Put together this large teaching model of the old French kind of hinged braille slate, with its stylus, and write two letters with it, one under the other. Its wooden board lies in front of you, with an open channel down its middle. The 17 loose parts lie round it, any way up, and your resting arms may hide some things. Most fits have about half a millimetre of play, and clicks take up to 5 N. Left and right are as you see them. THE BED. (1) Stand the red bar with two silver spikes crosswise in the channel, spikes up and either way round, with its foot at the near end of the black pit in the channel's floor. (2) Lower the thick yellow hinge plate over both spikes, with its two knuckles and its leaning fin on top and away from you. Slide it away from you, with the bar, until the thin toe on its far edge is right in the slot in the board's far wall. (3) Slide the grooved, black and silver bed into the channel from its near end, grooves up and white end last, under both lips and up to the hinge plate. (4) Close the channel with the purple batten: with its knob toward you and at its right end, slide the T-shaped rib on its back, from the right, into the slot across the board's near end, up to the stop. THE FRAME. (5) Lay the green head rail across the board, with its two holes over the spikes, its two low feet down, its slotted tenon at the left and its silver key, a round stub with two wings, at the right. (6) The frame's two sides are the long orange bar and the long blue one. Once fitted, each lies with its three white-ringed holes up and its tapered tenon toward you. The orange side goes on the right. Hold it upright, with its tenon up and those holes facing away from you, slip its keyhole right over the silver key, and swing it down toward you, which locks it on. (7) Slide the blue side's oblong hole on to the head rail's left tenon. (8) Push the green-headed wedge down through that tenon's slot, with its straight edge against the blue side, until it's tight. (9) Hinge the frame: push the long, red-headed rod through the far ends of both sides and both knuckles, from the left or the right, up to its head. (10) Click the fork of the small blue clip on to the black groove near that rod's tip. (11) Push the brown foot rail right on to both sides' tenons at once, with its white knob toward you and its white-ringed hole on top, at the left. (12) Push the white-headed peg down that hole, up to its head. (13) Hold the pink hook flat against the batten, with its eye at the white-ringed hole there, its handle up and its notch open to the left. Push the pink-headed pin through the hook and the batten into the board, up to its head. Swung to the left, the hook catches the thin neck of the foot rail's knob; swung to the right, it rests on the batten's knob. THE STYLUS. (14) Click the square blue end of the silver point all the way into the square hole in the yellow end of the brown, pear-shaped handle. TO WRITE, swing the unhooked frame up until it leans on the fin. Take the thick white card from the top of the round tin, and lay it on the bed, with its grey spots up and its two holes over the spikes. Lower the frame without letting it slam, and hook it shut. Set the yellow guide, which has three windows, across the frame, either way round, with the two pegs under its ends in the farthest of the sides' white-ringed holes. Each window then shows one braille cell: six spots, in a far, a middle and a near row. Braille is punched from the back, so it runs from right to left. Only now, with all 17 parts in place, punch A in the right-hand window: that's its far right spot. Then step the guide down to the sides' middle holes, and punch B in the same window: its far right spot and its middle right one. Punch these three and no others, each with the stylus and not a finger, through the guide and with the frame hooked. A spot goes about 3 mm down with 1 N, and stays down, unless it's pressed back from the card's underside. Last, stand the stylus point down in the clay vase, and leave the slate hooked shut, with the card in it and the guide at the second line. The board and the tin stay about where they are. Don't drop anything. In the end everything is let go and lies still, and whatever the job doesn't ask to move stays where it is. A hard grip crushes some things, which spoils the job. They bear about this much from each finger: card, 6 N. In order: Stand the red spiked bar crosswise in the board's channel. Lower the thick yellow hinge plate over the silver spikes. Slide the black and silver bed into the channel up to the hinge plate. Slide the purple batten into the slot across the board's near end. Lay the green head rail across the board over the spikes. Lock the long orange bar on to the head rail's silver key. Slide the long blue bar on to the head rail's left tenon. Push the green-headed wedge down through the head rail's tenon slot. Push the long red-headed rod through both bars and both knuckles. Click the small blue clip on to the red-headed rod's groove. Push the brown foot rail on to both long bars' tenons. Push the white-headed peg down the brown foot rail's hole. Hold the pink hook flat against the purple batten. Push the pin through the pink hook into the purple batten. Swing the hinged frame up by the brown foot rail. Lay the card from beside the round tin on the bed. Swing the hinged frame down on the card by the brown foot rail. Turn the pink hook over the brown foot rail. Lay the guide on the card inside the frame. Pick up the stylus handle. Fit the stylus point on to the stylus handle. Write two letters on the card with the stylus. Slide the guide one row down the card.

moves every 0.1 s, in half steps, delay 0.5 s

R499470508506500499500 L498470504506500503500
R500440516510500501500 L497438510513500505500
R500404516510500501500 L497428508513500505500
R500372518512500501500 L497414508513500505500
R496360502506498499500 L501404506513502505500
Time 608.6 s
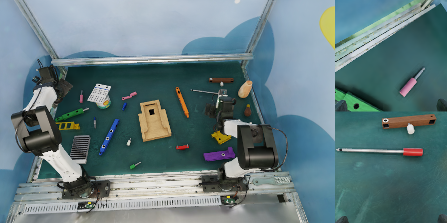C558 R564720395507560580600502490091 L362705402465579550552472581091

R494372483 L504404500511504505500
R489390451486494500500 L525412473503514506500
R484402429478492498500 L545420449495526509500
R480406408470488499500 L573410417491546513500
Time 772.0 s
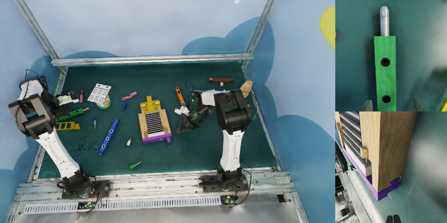C558 R510730358431562462557579525000 L368729388524597509543498410039

L502522514
L501516512
L501512512
L503512512
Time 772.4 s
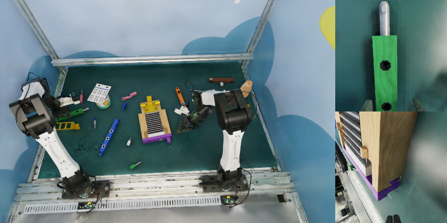C558 R510730358431562462557579525000 L368732388524597510543499410039

L503510512
L503508510
L503504510
L503504510
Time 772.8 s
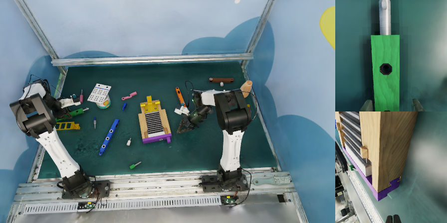C558 R510730358431562462557579525000 L367734388524597510543499410039

L503502510
L503502510
L503502510
L503502510
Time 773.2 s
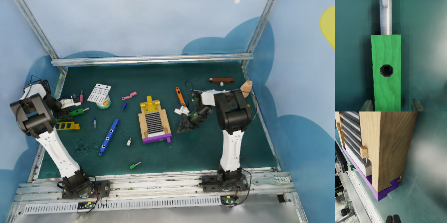C558 R510730358431562462557579525000 L367735388523597511543499410039

L503502510
L503502510
L503502508
L501500506
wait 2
L500498502500500500492
L500500502500500500492
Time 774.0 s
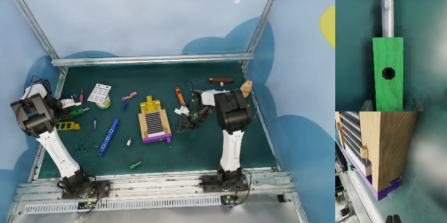C558 R510730358431562462557579525000 L368736389523597511543500410039

L500498502500500500484
L498498502502500500484
L498498502502500500484
L498498502502500500486
L500498502500500500492
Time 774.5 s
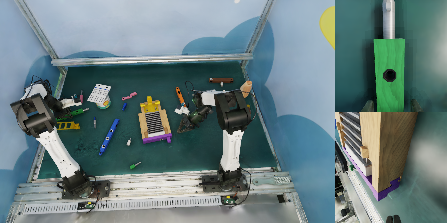C558 R510730359431562462557579525000 L368736389523597511543500410034

L500498502500500500492
L500498502500500500492
hold
hold
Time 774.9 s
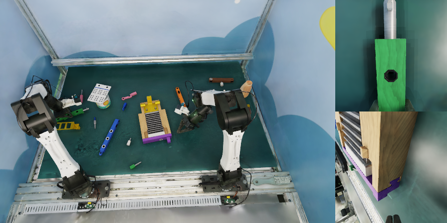C558 R510730359431562462557579525000 L368736389523597511543500410024

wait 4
L493470511506500503490
L488444521515500508490
L488430521513500507490
L490420515511500507490
L494412517506500503490
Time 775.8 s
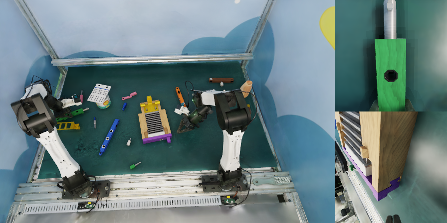C558 R510730359431562462557579525000 L368736389523597511543500410023

L500412514500500500490
L506394519
L512388521
L523400524498500498490
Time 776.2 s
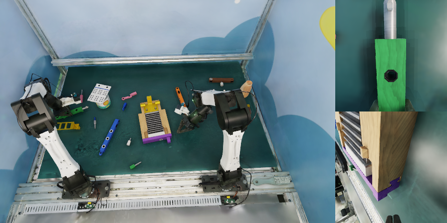C558 R510730359431562462557579525000 L367733391522597513543502410023

L527408525500500500490
L551392525511502505490
L568370529521502508490
L603376523521504506490
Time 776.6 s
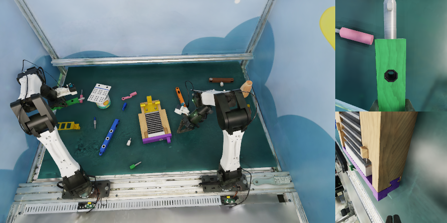C558 R510730359431562462557579525000 L365718398520596517543507410023

L625372522523504506490
L644382512521504504490
L652388507520502502490
L653406499516502500490
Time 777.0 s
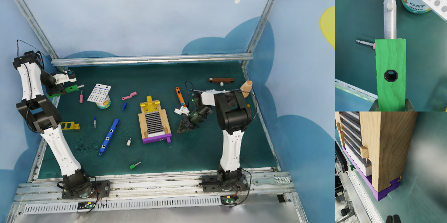C558 R510730359431562462557579525000 L370703406518596522541513410023

L650424495512500499490
L648442488508498497490
L645450484506498497490
L644476478500498498490
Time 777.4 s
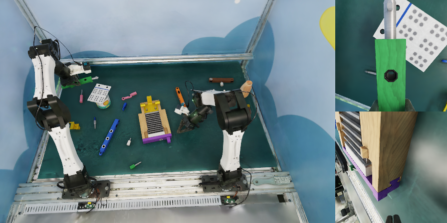C558 R510730359431562462557579525000 L393691410520595525534518408023

L644500478494498499490
L642514470492496501490
L637528467488496503490
L627558468485496506490
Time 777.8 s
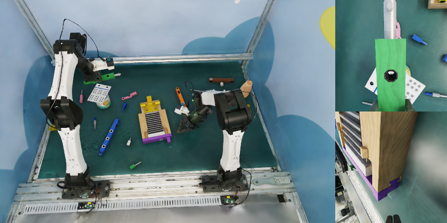C558 R510730359431562462557579525000 L423685409525594524528516405023

L616580473483496508490
L591594484487494510490
L570596496493494509490
L541570506506492503490
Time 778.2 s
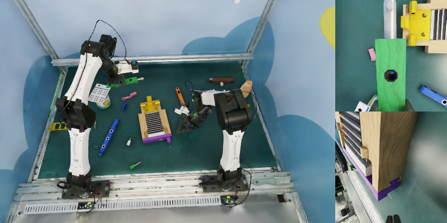C558 R510730359431562462557579525000 L451686403529594516523510403023

L520542514518492498490
L502528518524492495490
L499500524531494492490
L502478534533496490490
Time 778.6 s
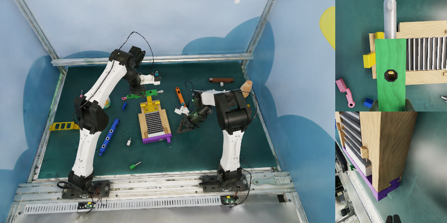C558 R510730359431562462557579525000 L472699394526597502519497402023

L502474538531498492490
L502476534526498495490
L497480527522498498490
L496474523520498498490
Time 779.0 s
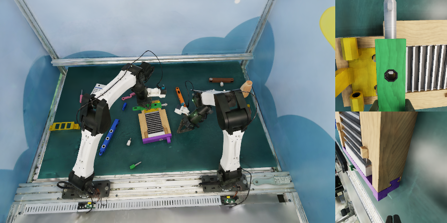C558 R510730359431562462557579525000 L475716389522597495521490403023

L494472521518498498490
L494486519514498500490
L492504517508498503490
L492504515508498503490
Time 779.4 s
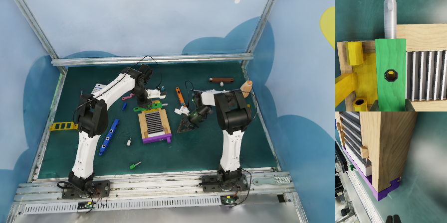C558 R510730359431562462557579525000 L476719391525597500521495402023

L492502515508498503490
L492502515508498503490
L491502513508498503490
L489502513508498503490
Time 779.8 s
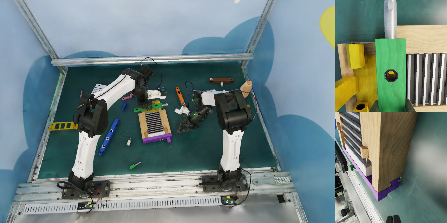C558 R510730359431562462557579525000 L476720391526597502521496402023

L489502513508498503490
L491500513508498503490
L491498513508498503490
L491498513508498503490
L491498513508498503490
L491498513508498503490
L491498513508498503490
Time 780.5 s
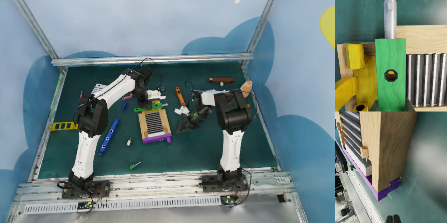C558 R510730359431562462557579525000 L476721391526597502521496402023

L491496513506498503490
L493492511506498501490
L497492508
L499492506
L498492504
L496492502
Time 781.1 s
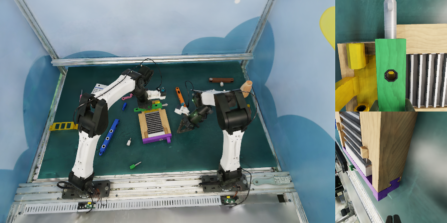C558 R510730359431562462557579525000 L476721392525597503522497402023

L498490502
L498490502
L498490504
L496490504
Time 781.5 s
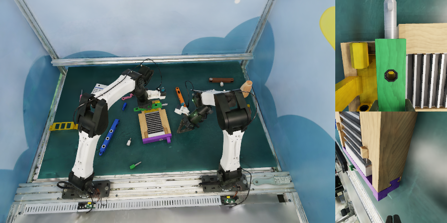C558 R510730359431562462557579525000 L476722393524597504522498402024

L498490504
L498488502
L498490502
L496494504
L494500505500498500490
L492500505
L491500507502498500490
L491502507
L491504507
L491500509
L491498509
L491498509
L491498507
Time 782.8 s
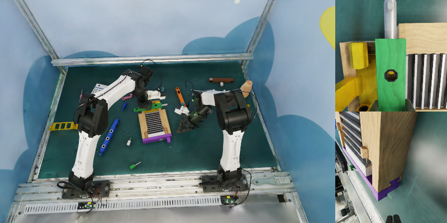C558 R510730359431562462557579525000 L476722393524597504522498402024

L491498507
L491498507
L489498507
L489498507
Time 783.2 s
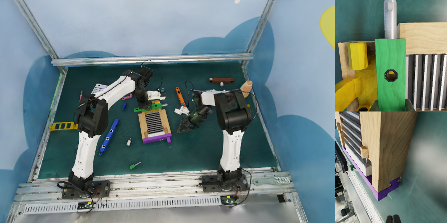C558 R510730359431562462557579525000 L476723393524597504522499402024

L489498507
L491498507
L491498507
L492498505
L494498505
L494498505
L494496505
L494496505
L494498505
L494498505
L494498505
L494496505
L494496505
L494498503
L496498502
L496496502
L496496502
L496496502
L500500500
L502502498
L502504500
L502504500
L502502502
L502504502
L502502502502502500490
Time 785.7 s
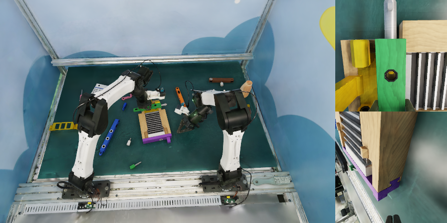C558 R510730359431562462557579525000 L475723393524597504523499403024

L502502502
hold
hold
hold
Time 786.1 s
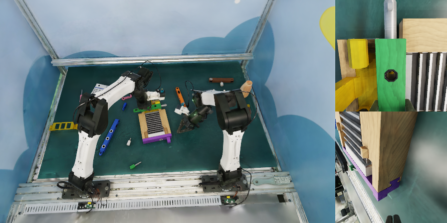C558 R510730359431562462557579525000 L475724393524597504523499403024

hold
L498506500
L492510501500500502490
L494508501
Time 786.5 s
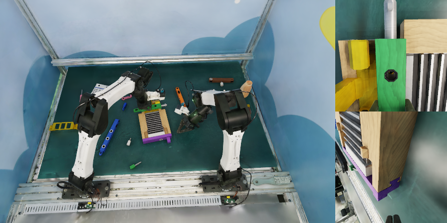C558 R510730359431562462557579525000 L475725393524597505523499403024

L494510501
L494514501
L494514501
L494510503
L496508502500500500490
L496508502
